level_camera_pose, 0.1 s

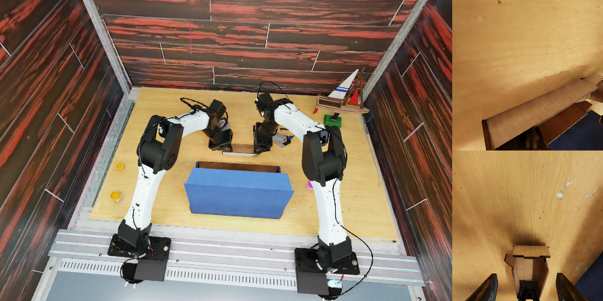R 133 833 572, -23 97 4, -5 3 -100, 60. L 27 867 574, 53 85 -6, 85 -53 -4, 0. Camera 883, 1 84 55, 100 -1 0
R533708393477597504495503400060 L507717394553585494585447496000

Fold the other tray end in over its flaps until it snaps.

R533713392478598501494499400060 L505724392547588491588452497000
